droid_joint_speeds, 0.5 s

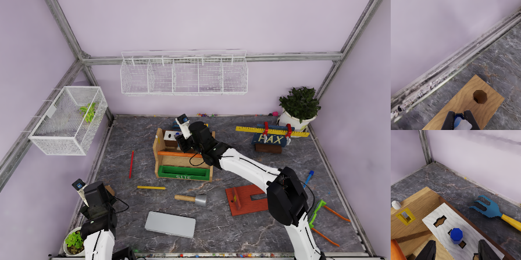R joints 44 127 106 -4 2 2, 477 137 192, 70 58 -41, 64 -77 -1, 43. L joints 23 46 25 -20 -21 -18, 221 460 122, 51 60 -61, 77 -64 1, 8. Camera -60 60 872, 64 1 -77, 0 -100 -2

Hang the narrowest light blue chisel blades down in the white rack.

[0.33, -0.78, -1.39, 1.03, 0.56, 0.77, 0.51, -0.44, 0.09, 0.48, -0.60, -0.11, -0.49, 1.00]
